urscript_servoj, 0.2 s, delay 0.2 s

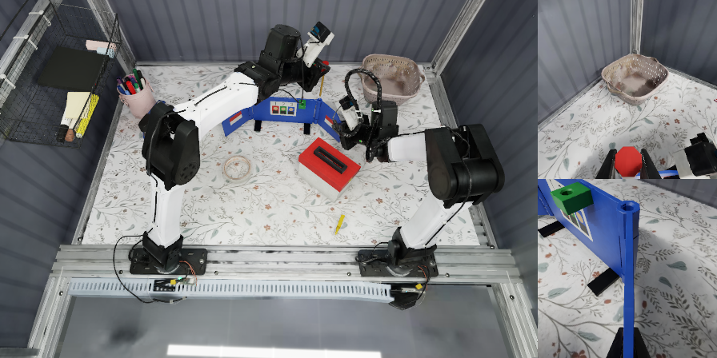R joints 9 98 40 22 -26 -19, 405 -169 69, 66 55 -52, 64 -77 0, 4. L joints -38 118 105 -11 16 7, 457 -107 256, 54 -75 -39, -82 -58 -2, 17. Camera -196 23 840, 47 2 -88, 1 -100 -1
servoj([0.1518, 1.7123, 0.7017, 0.3854, -0.4482, -0.3242]) # right
rq_move(245) # right
servoj([-0.6611, 2.0549, 1.8357, -0.1923, 0.2737, 0.1260]) # left
rq_move(208) # left

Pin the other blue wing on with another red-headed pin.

rq_move(255) # right
servoj([-0.6603, 2.0726, 1.8432, -0.1815, 0.2663, 0.1225]) # left
rq_move(255) # left
